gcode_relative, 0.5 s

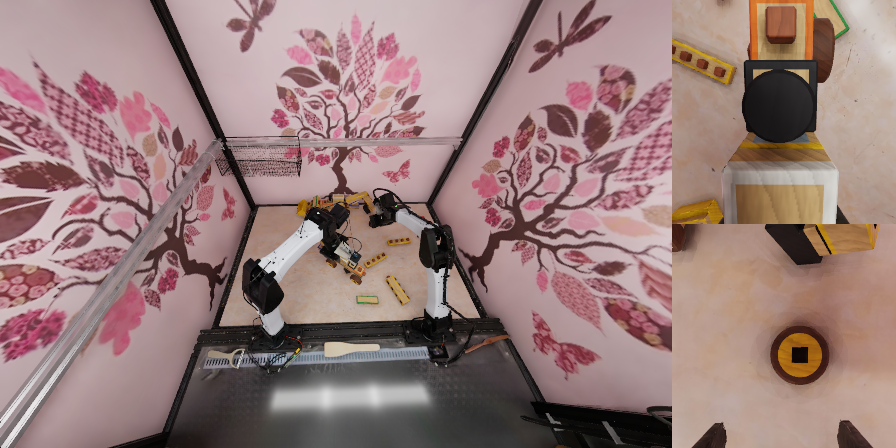R 525 -173 80, 48 16 -86, 25 -97 -3, 62. L 247 44 205, -1 -31 -95, -76 62 -20, 31. Camera -140 80 871, 64 -3 -77, -4 -100 0

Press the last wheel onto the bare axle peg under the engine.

T1 G91 G1 X0.3 Y-0.2 Z0.5 A-0.1 B-0.1 C-0.2 S62.2
T2 G91 G1 X-0.3 Y0.2 Z-0.2 A0.0 B0.0 C0.0 S0.0
